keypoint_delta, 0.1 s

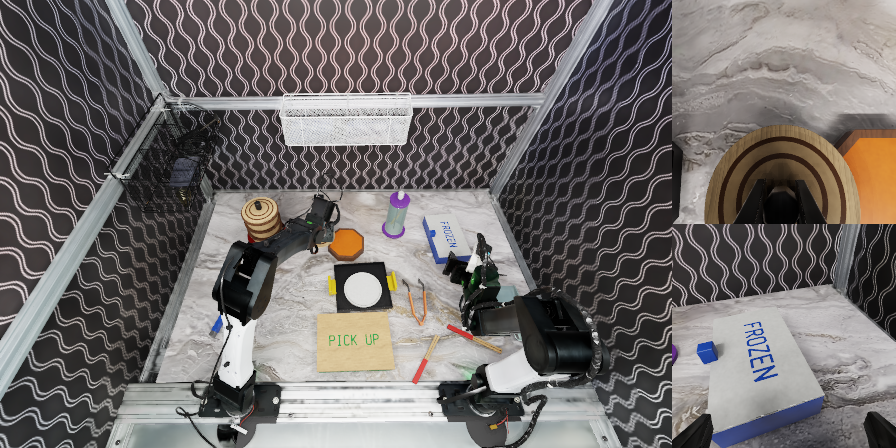R 393 788 491, 19 27 94, 97 6 -22, 92. L -66 806 616, 0 77 64, 100 2 -3, 18. Camera 879, -1 78 62, 100 1 0

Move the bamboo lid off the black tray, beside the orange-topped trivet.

R500500500 L493495545464483520491484511
